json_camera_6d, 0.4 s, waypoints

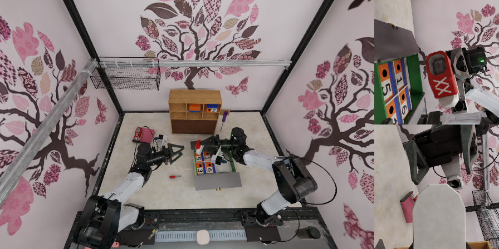R 76 111 784, -100 3 6, -6 -78 -63, 36. L -33 134 761, 92 -23 32, 15 -55 -82, 75. Camera 890, 1 -64 -77
{"right": {"position": [0.076, 0.111, 0.784], "rotation": [-0.029, 0.628, -0.778, -0.065, -0.778, -0.625], "gripper": 0.036}, "left": {"position": [-0.033, 0.134, 0.761], "rotation": [-0.360, -0.807, 0.469, 0.149, -0.546, -0.825], "gripper": 0.075}}

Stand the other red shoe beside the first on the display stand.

{"right": {"position": [0.080, 0.106, 0.746], "rotation": [0.052, 0.772, -0.633, 0.011, -0.635, -0.773], "gripper": 0.032}, "left": {"position": [0.010, 0.136, 0.721], "rotation": [-0.225, -0.752, 0.619, 0.012, -0.637, -0.771], "gripper": 0.076}}
